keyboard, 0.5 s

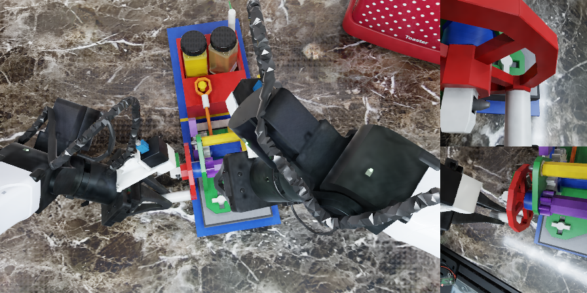R 11 622 191, -49 85 22, 86 42 29, 30. L -97 768 206, 78 62 -6, 15 -28 -95, 15. Camera 853, -1 93 36, 100 1 0

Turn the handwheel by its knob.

L> x2
